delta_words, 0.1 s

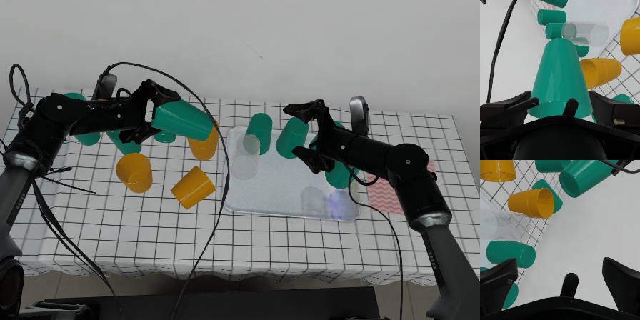R 156 556 353, -65 49 58, -32 -87 37, 99. L -113 572 398, 67 55 49, -45 83 -32, 80. Camera 838, 7 89 45, 100 -8 0

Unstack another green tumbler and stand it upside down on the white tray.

R left 28 up 12 tipnear 2 cw 2 tipleft 12 open 1 L right 33 up 18 near 13 tipnear 2 ccw 1 tipright 13 close 41
